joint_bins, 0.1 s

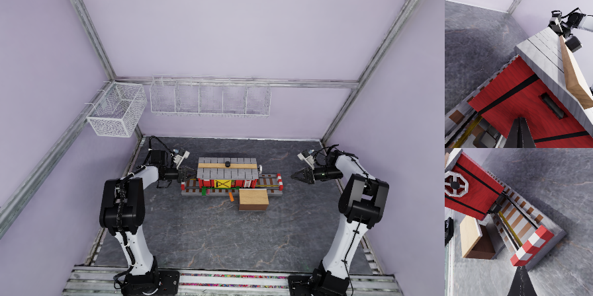R joints -17 129 101 -78 -59 -63, 415 -278 109, 14 86 -49, 64 -45 -62, 0. L joints 4 113 69 -21 73 20, 405 173 129, 21 -94 -27, -66 -34 67, 0. Camera -51 50 859, 64 1 -77, 3 -100 1

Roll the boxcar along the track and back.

128 128 128 128 128 128 0 125 127 126 137 126 120 0
